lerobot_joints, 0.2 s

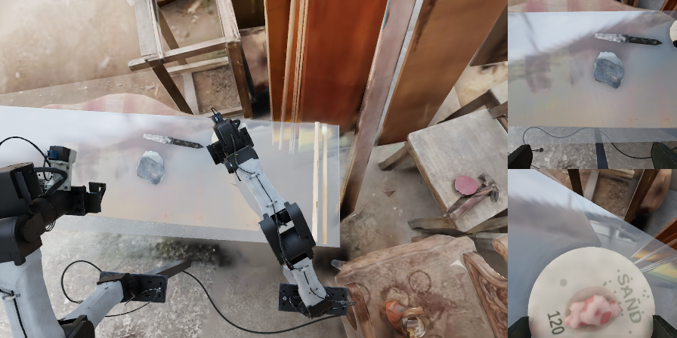R joints 32 133 101 -26 0 1, 479 21 14, 44 27 -86, 52 -85 0, 90. L joints 13 76 97 -84 7 12, 270 321 298, 47 -1 -88, -1 -100 1, 92. Camera 188 -87 1048, 19 1 -98, 6 -100 0
{"right_j1.pos": 32.4, "right_j2.pos": 133.5, "right_j3.pos": 100.8, "right_j4.pos": -26.4, "right_j5.pos": 0.2, "right_j6.pos": 0.6, "right_grip.pos": 98, "left_j1.pos": 13.2, "left_j2.pos": 75.9, "left_j3.pos": 97.0, "left_j4.pos": -84.0, "left_j5.pos": 7.0, "left_j6.pos": 11.6, "left_grip.pos": 100}

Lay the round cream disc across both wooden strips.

{"right_j1.pos": 32.1, "right_j2.pos": 129.2, "right_j3.pos": 99.4, "right_j4.pos": -26.1, "right_j5.pos": 0.5, "right_j6.pos": 0.7, "right_grip.pos": 94, "left_j1.pos": 13.2, "left_j2.pos": 75.9, "left_j3.pos": 97.0, "left_j4.pos": -84.0, "left_j5.pos": 7.0, "left_j6.pos": 11.6, "left_grip.pos": 100}
